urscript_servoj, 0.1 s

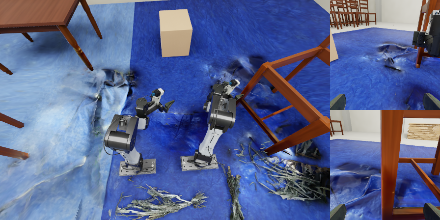R joints -19 111 46 63 53 0, 378 -455 248, 30 -95 -1, -95 -30 2, 92. L joints -14 95 29 65 43 0, 357 -26 260, 55 -84 -1, -84 -55 1, 92. Camera -122 10 957, 49 -2 -87, -7 -100 -2
servoj([-0.3325, 1.9303, 0.8101, 1.0962, 0.9288, 0.0012]) # right
rq_move(0) # right
servoj([-0.2399, 1.6593, 0.5146, 1.1285, 0.7508, 0.0007]) # left
rq_move(0) # left

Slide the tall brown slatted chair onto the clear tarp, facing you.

servoj([-0.3498, 1.9415, 0.8266, 1.0889, 0.9071, 0.0068]) # right
servoj([-0.2403, 1.6602, 0.5139, 1.1297, 0.7513, 0.0006]) # left
